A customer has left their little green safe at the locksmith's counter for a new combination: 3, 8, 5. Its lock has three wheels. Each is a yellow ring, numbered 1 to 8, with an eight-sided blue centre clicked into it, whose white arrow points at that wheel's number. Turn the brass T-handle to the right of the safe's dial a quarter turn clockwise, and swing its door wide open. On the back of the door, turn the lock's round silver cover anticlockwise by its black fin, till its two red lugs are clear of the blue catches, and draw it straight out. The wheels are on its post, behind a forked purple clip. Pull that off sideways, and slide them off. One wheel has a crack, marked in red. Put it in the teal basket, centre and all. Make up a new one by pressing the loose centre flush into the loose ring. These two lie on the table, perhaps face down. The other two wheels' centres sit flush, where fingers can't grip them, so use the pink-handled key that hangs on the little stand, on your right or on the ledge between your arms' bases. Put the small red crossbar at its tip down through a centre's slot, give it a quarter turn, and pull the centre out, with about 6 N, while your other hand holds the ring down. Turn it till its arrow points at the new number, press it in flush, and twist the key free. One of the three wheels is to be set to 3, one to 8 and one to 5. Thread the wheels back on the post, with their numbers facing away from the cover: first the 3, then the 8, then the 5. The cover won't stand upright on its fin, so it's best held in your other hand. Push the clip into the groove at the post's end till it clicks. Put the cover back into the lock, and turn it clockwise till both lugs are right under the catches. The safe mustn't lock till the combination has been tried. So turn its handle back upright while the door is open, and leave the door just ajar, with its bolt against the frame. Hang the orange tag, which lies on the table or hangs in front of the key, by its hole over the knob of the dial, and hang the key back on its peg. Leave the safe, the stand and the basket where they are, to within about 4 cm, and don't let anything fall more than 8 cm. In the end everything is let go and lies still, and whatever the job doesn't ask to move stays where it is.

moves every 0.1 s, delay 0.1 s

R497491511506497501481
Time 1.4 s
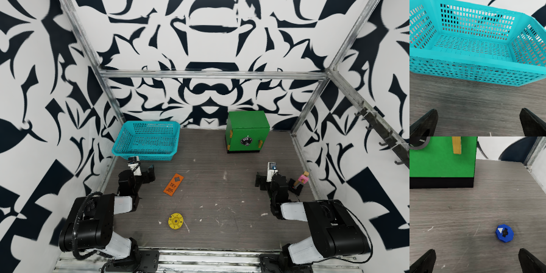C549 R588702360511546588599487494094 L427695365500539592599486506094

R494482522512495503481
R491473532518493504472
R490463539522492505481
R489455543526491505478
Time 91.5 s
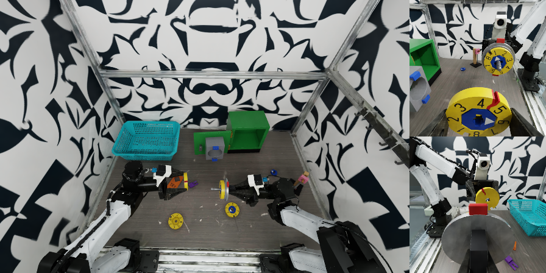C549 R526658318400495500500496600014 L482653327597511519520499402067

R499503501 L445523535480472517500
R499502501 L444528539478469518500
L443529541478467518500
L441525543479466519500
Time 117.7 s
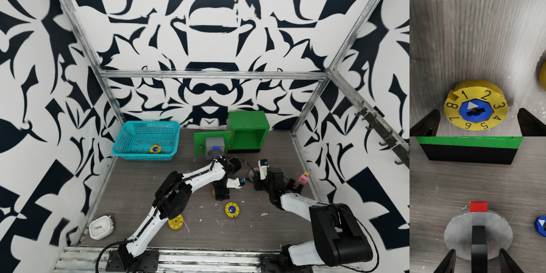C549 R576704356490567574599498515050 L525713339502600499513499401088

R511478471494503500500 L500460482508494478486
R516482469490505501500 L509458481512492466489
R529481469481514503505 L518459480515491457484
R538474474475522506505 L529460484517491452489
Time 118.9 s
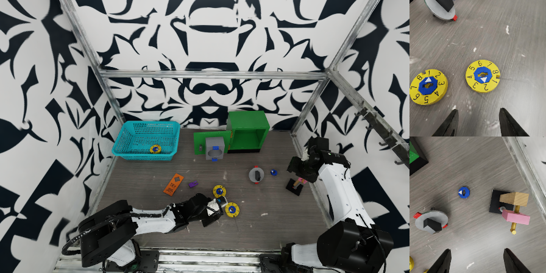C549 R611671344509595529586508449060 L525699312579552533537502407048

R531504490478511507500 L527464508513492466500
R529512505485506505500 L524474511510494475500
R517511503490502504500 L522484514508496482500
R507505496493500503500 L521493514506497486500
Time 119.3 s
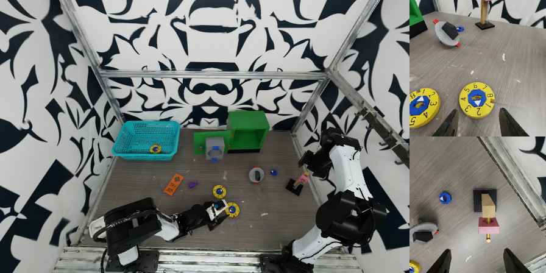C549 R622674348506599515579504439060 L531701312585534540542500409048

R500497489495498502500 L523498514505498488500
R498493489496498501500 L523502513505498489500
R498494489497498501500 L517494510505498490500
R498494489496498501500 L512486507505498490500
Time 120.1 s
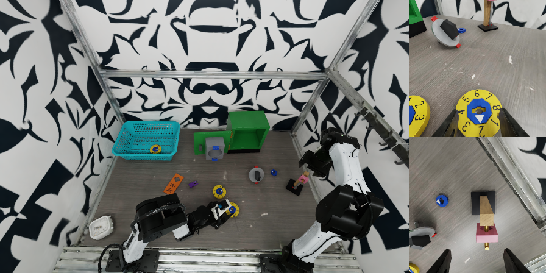C549 R622674348505599513579504439060 L536707316586529542544500410048

R499496491497499501500 L506484503503499494500
R499496491497499501500 L506484503503499494500
R499496491497499501500 L506484503503499494500
R499496492 L506485503503499494500
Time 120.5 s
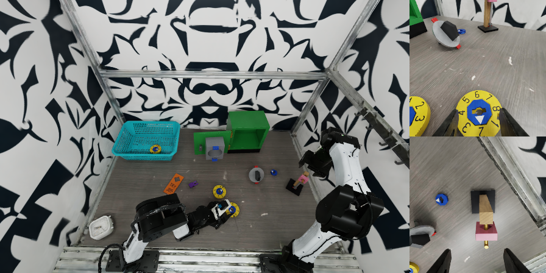C549 R622674347505599513579504439060 L536707316586529542544500410048

R499496492 L506485503503499494500
R499496492 L506484503503499494500
R499496492 L506485503503499494500
R499496492 L506485503503500494500
R499496492 L506485503503500494500
R500497494 L506485503503500494500
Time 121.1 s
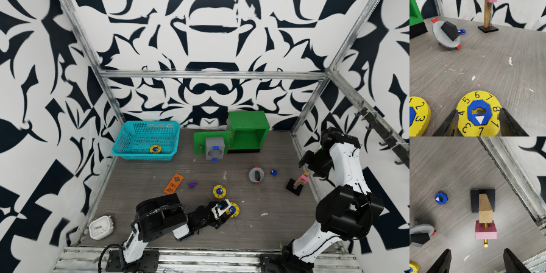C549 R622674347505599512579503439060 L536706316586528542544500410048

R500498495 L506485503503499494500
R500498497 L506485503503499494500
R500499498 L505488502502500495500
L504490501502500496500
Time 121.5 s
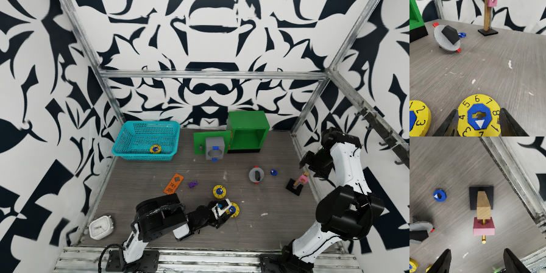C549 R622673346504599510580503439060 L537705316587526542544500410048

L503491501502500497500
L503491501502500497500
L503491501501500497500
L503491501501500497500
L503492501501500497500
L503492501502500497500
L503491501502499497500
L503491501501499497500
L503491501501500497500
R501507499498499501500 L503491501501500497500
R503515498495499502500 L503492501502500497500
R503523497492498503500 L503492501502500497500
R503530497489498505500 L503491501502500497500
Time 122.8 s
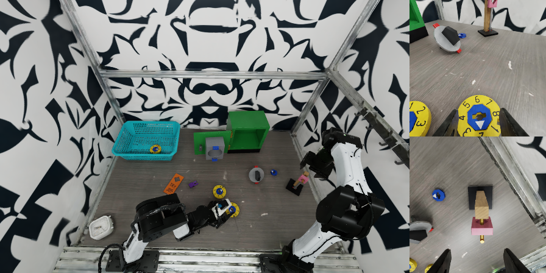C549 R623674345504600509580502440060 L537705316587526542544500410048

R502533497490498504500 L503491501501500497500
R501531497492499503500 L503491501502500497500
R499522497495499502500 L503491501502500497500
R499522498496499502500 L503492501502500497500
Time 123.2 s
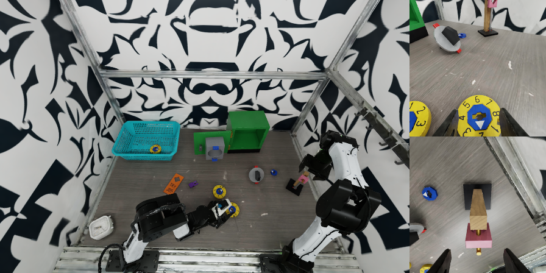C549 R623680344501600503581501441060 L537705316587526542544500410048

R499523499497499501500 L503492501502500497500
R499525498497500501500 L503491501501500497500
R499522498497500501500 L503491501502500497500
R500519500 L503491501502500497500
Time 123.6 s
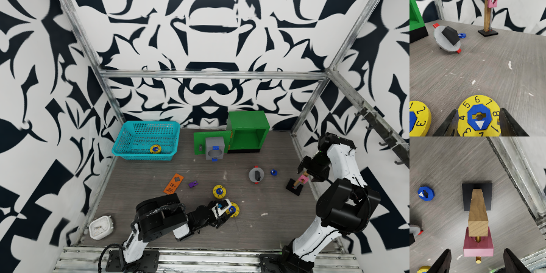C549 R623684344500600502581501441060 L537705316587526542544500410048

R500519500 L503491501502500497500
R500521499 L503491501501500497500
R499522498497500501500 L503492501501500497500
R499518499 L503492501501500497500
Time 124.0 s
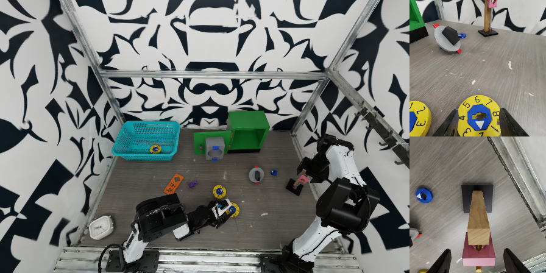C549 R623686344501600502581501441060 L537705316587526542544500410048

R499516498 L503492501502500497500
R499514498497500501500 L503492501501500497500
R499514497497500502500 L503492501501500497500
R499513497497500502500 L503492501501500497500
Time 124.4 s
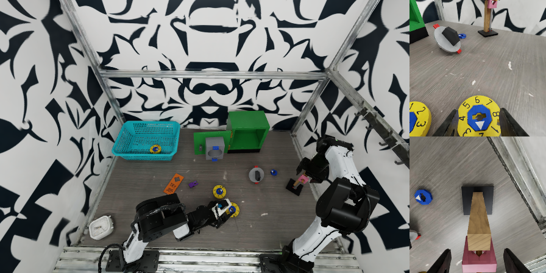C549 R624686345501600503581501441060 L537705316587526542544500410048

R499513497497500502500 L503493501501500497500
R498513497497500502500 L503492501501500497500
R497513498497500502500 L503492501501500497500
R497513497497500502500 L503493501
R497513497497500502500 L503493501
R498513497497500502500 L503493501
R497513497496500502500 L503493501
R497513497496500502500 L503493501
R497513497496500502500 L502494501
R497513497496500502500 L502495500
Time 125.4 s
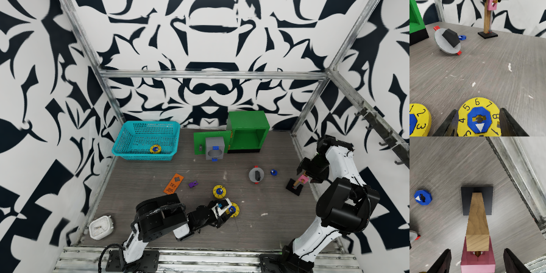C549 R624686345501600503581501441060 L537704316587525542544500410048

R497513497497500502500 L502495500
R497512497497500501500 L501496500
R498508498 L501496500
R499505500 L502496500
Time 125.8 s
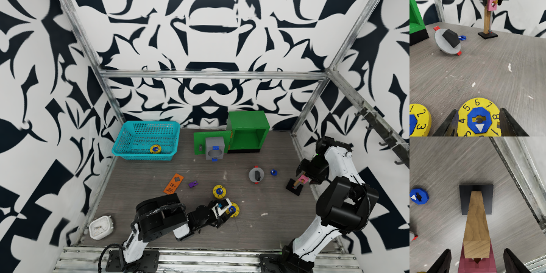C549 R623688344500600501581500441060 L537704316587524542544500410048

R499505500 L501496500
R499505500 L501496500
R499505500 L501496500
R499505500 L501496500
R498505500 L501496500
R499504499 L501496500
R499503499 L501497500
R500502499 L501497500
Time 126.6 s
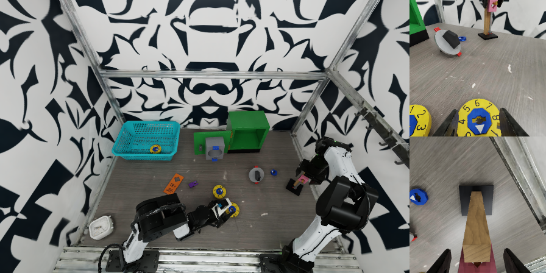C549 R624689344500600500581500441060 L537703316587524543544500410048

L501498500
L501498500
R499502499
R499502500499500500460
R499501500499500500460
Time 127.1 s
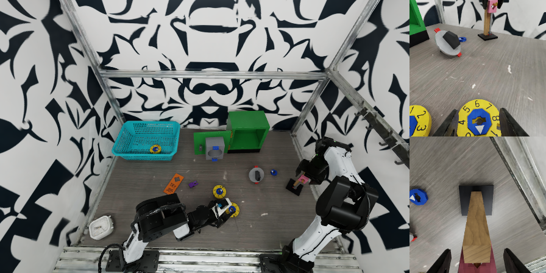C549 R623689344500600500581500441043 L537703316587524543544500410048

R500501500500500500460
R501501499499500500468
R501500499499500500468
R500501500499500500468
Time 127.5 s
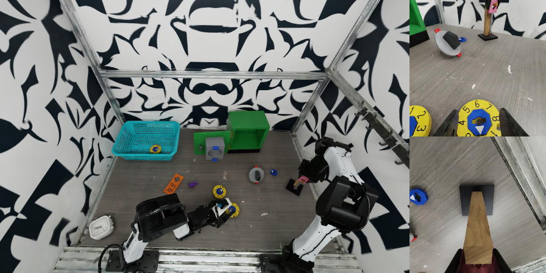C549 R623690344500600500581500441034 L538703316587523543544500410048

R500498500
R500495500
R499495497
R497495495
R495495493
R494495491
R495495491
R495495491
R495495492
R496495492
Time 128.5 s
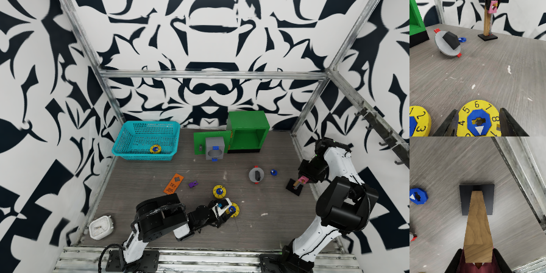C549 R623690344500600501581501441034 L538703316587523543544500410048

R496495492
R496495492
R496495492
R496494492
R496495493
R498495496
R499495498
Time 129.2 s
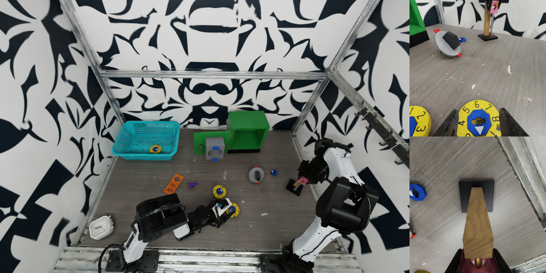C549 R622689342499600499581500441034 L538703316587523543544500410048

R499495498
R499495498
R499495498
R499495498
R499495498
R500495498
R500495499
R501495501
R501496502
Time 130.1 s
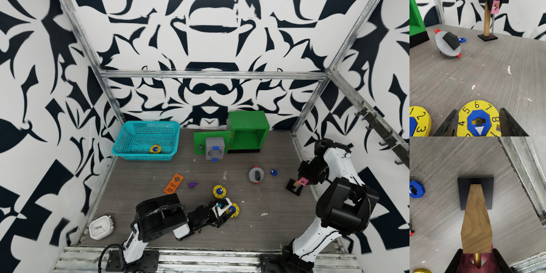C549 R622689341499600498581500441034 L538703316587523543544500410048

R501496503
R501496503
R501496503
R501496503
R501496503
R501496503
R501496503
R501497503
R501498502
R501498502
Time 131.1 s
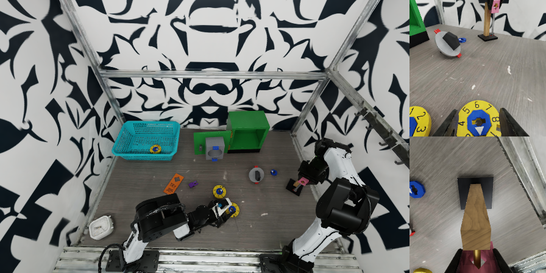C549 R622688341499600499581500441034 L538703316587523543544500410048

R501498502
R501499502
R501499502
R501499502
R500500501
R499500500
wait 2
R500503500
R500504500
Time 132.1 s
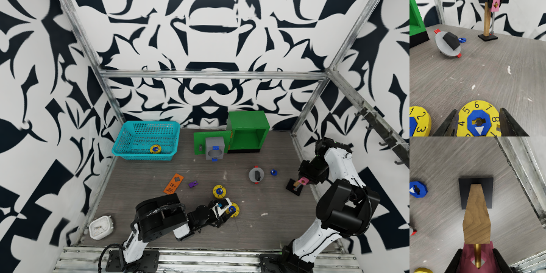C549 R622688341500600500581500441034 L538703316587523543544500410048

R500503501
R500503501
R500503501
R500503501
R501503501
R501503501
R500503501
R501503501
R500503501
R501503501
R501503501
R501503501
R501503501
R501503501
R501502501
R500502501
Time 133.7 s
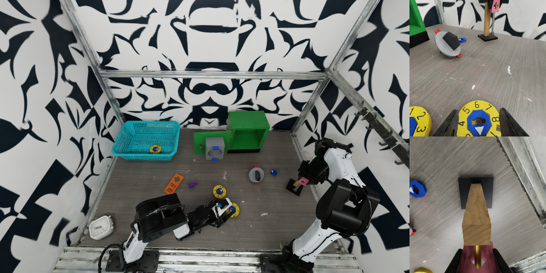C549 R621688341500600500581500441034 L538703316587523543544500410048

hold
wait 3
R499500499
R498499497
R496499495
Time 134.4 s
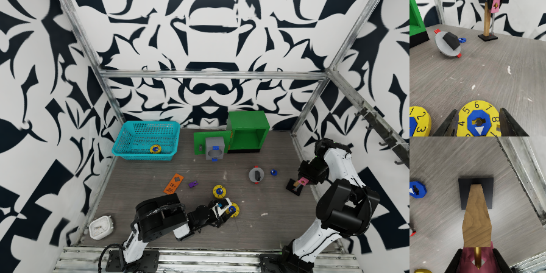C549 R621688341500600499581500441034 L538703316587523543544500410048

R495497494
R496496494
R497496495
R497497496
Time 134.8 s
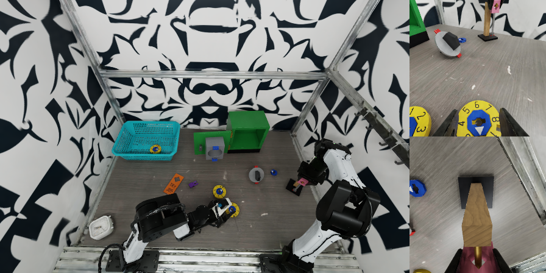C549 R621688341500600501581500441034 L538703316587523543544500410048

R497498496
R497498496
R498498496
R497498496
R497498496
R498498496
R498498496
R497498496
R497498496
R498498496
R497498496
R497498496
R498498496
R498498496
R497498496
R497498496
R497498496
R497498496
R498498496
R498498496
R498498497
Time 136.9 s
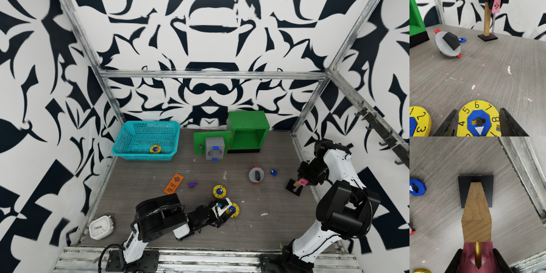C549 R621688340500600500581500441034 L538703316587523543544500410048

R499498498
R499499499
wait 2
R498499497
R496499495500499500490
R495499493
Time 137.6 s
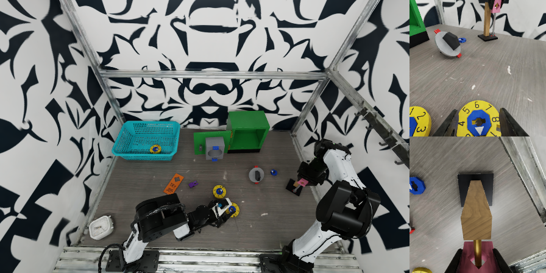C549 R620688339500600499581500441034 L538703316587523543544500410048

R495499493
R496499494
R496499494500499500490
R496499495
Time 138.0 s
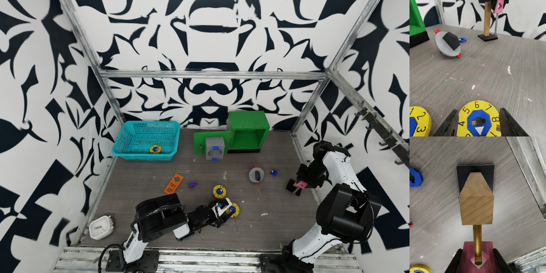C549 R618688336499600498581499442034 L538703316587523543544500410048

R496500495
R497500497
hold
R501499502
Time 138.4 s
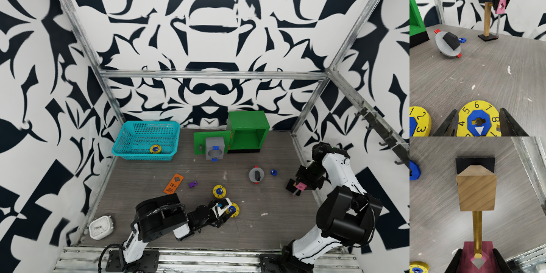C549 R617688335499600498582499443034 L538703316587523543544500410048

R501499502
R501499502
R501499502
R501499502
R501499502
R501499502
R501499502
R501500502
R501500502
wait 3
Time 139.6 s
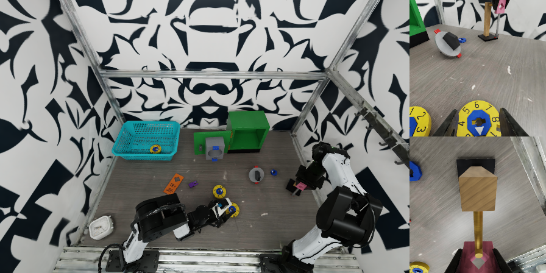C549 R617688335500600498582499443034 L538703316588523543544500410048

R491497490
R481494479
R468491478500503501490
R460488486501507502490
R461490493501509503490
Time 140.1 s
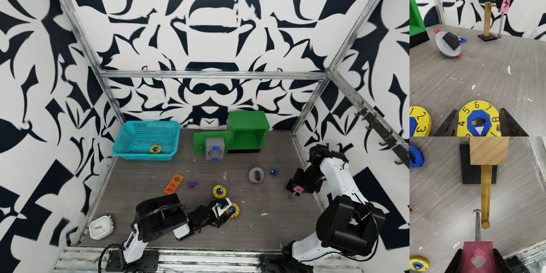C549 R609685330501600501582500442034 L538703316588523543544500410048

R459494493500512504490
R458494493500513505490
R457492493500514505490
R456491494501514505490 L500505500
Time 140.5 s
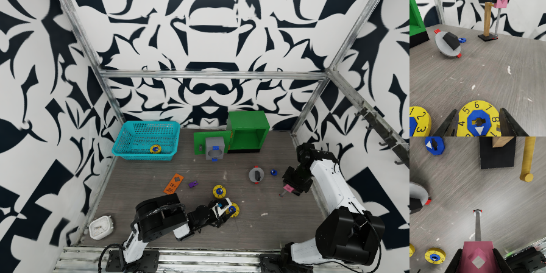C549 R595681330499600505577504436034 L538703316588523543544500410048

R456491494500515505490 L500510500
R457492494500515505490 L500514499
R457492495500516505490 L500519499
R458491496501517505490 L500521499
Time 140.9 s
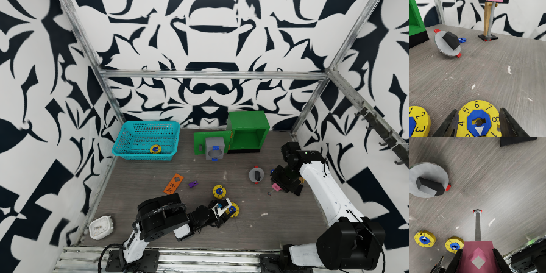C549 R580678330496600508570509429034 L538705316587523542544500410048

R461491497501516505490 L500518500
R460493496501515504490 L500515500
R459495495502514503490 L500514500
R468496498502511503490 L500512500
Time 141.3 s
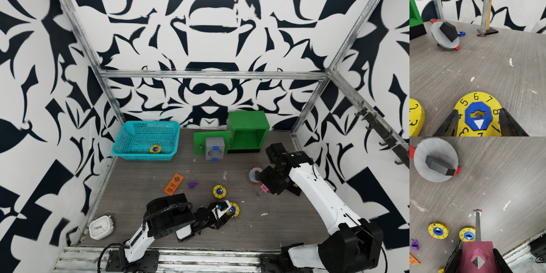C549 R566677327493599509563511423034 L538710316587524542544500410048

R472500497503509502490 L497516499500499502500
R473505495502507501490 L495521498499500504500
R468511490501505500490 L491529496497499507500
R467516487500504499490 L488536495495499510500
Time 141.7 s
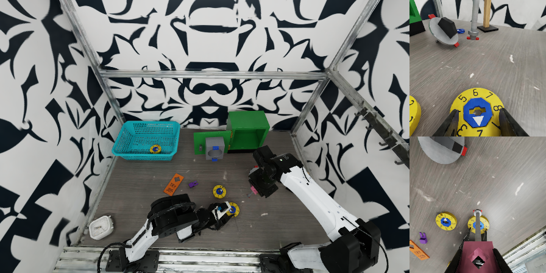C549 R555678324491599511559514421034 L538712316587524542543500410048

R480513493501505499490 L488534495495499511500
R485513496501505499490 L485544493493500514500
R488512497501504499490 L482551492491500517500
R490511497501503498490 L481554491491500518500
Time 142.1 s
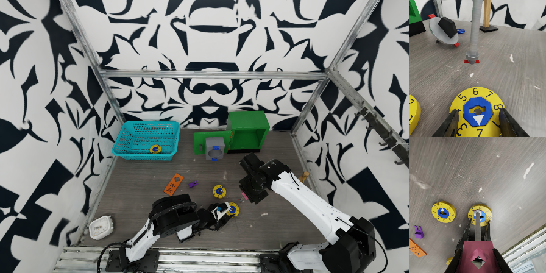C549 R548681320491599511558514419034 L538712316588523542544500410048

R490511495 L481554491491500518500
R492510496501503498490 L481553492491499518500
R494511496501502498490 L481553492491499518500
R496508499 L481553491491500518500
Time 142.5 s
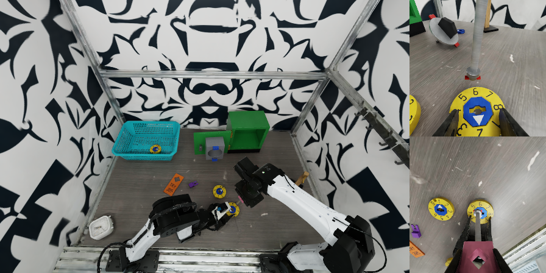C549 R544684318492599511557513419034 L538712316588523542544500410048

R497507500 L481553491491500518500
R497506500 L481553491490500518500
R497507498 L481554491490500518500
R497508497 L481553491490499518500
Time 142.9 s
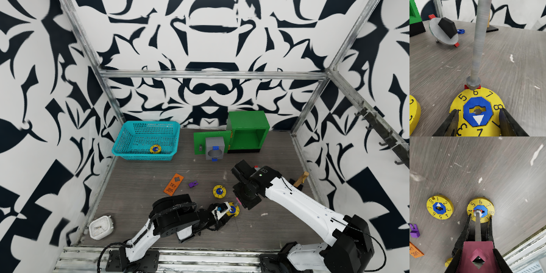C549 R543685317492599511557514419034 L538712316588523542544500410048

R497507497 L481553492491499518500
R499505499 L481553492491499518500
R500503501 L481553491491500518500
R502503502 L481553491490500518500
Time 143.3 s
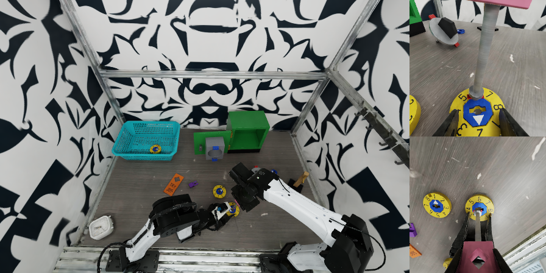C549 R541686316492599511557514419034 L538712316588523542544500410048

R502503502 L481553491490500518500
R502503502 L481553491490499518500
R503503502 L481552492491499518500
R503503502 L481552492491499518500
R503503501 L481552491491500518500
R503503501 L481552491491500518500
R503503501 L481552491491500518500
R503503502 L481552491490499518500
R502503502 L481552492490499518500
R502502502 L481552491490500518500
R502502501 L481552491490500518500
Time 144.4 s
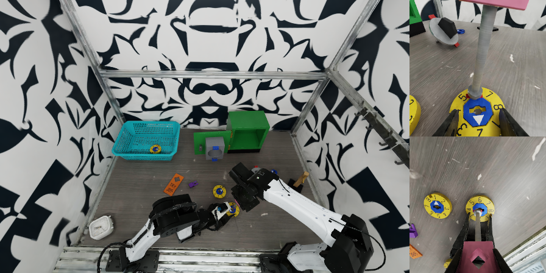C549 R542687316492599512556514419034 L538712316588523542544500410048

R502502501 L481552491491499518500
R502502501 L481552492491499518500
R502502501 L481552492490499518500
R502502501 L481552491490500518500
R501502501 L481552491490500518500
R501502500 L481552492490500518500
R501502500 L481552492491499518500
R501502500 L481553492491499518500
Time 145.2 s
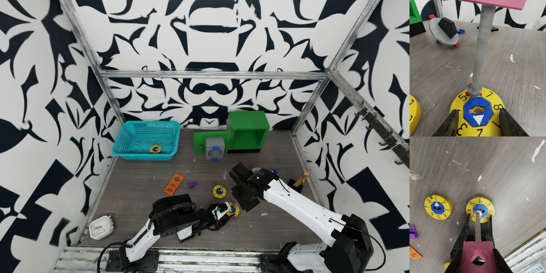C549 R542687316493599512557514419034 L538712316588523542544500410048

R500502500 L481552492491499518500
L481552492490500518500
L481552491490500518500
R500502500 L481552491490500518500
L481552492491499518500
L481552492491499518500
L481552492491499518500
R498504500 L481552492490500518500
R496505499499501500490 L481552491490500518500
R495507499 L481553491490500518500
R494507499 L481552492491499518500
R494507499 L481552492491499518500
R493506500 L481552492490499518500
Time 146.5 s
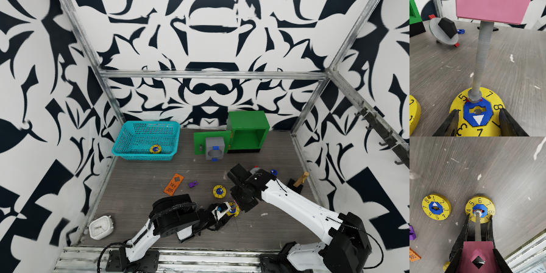C549 R540689316493599512556513419034 L538712316588523542544500410048

R495505500 L481552492490500518500
R497503500 L481552491490500518500
R499502500 L481552491490500518500
L481552492491499518500
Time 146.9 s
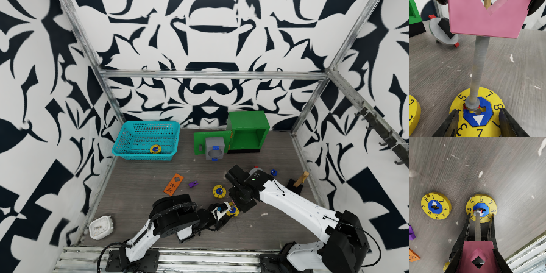C549 R539689316493599512556514418034 L538712316587523542544500410048

R499502500 L481552492491499518500
R499504500 L481552492490499518500
R500505500 L481552491490500518500
R500506500 L481552491490500518500
R500504500 L481552491490500518500
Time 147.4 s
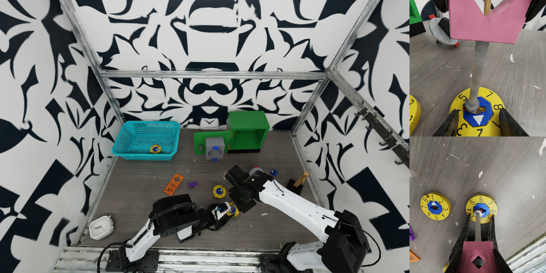C549 R539691316493599512556514418034 L538712316587523542544500410048

R499502500 L481552492491499518500
L481552492491499518500
L481552492490499518500
L481552491490500518500
L481552491490500518500
L481552491490500518500
L481552492490499518500
L481552492491499518500
L481552492491499518500
L481552491490500518500
L481552491490500518500
R501501498 L481552491490500518500
R503501496 L481553492490499518500
R505502493 L481552492491499518500
R506502491 L481552492491499518500
R506501490 L481552491490500518500
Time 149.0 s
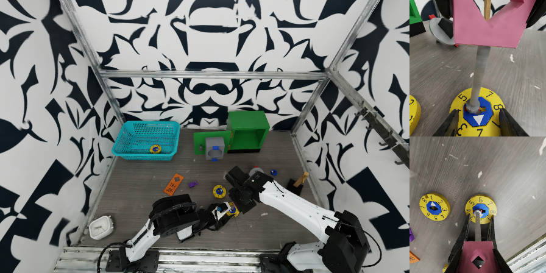C549 R540691315492599513556515418034 L538712316587523542544500410048

R508501489 L481552491490500518500
R509501487 L481552491490500518500
R510501485497501499490 L481552492490499518500
R509501486497501498490 L481553492491499518500
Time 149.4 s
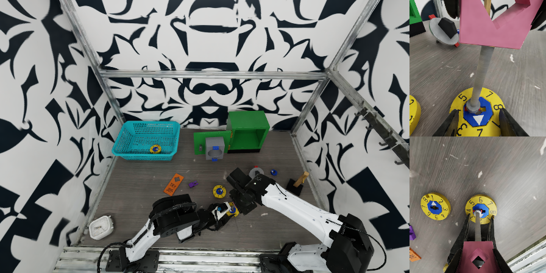C549 R540691315491598515555517419034 L538712316587523542544500410048

R509501487496500498490 L481552492491499518500
R507503490496500497490 L481552491490500518500
R506504492496500498490 L481552491490500518500
R505506493496500498490 L481552491490500518500
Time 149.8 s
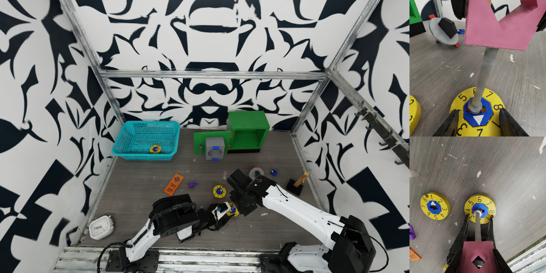C549 R540691314491598515555518418034 L538712316587523542544500410048

R503508495496500498490 L481553492490499518500
R502508497494500496490 L481552492491499518500
R500509500492500495490 L481552492491499518500
R499509502491500494490 L481552491490500518500
R499509502490500494490 L481552491490500518500
R499510501491500495490 L481552491490500518500
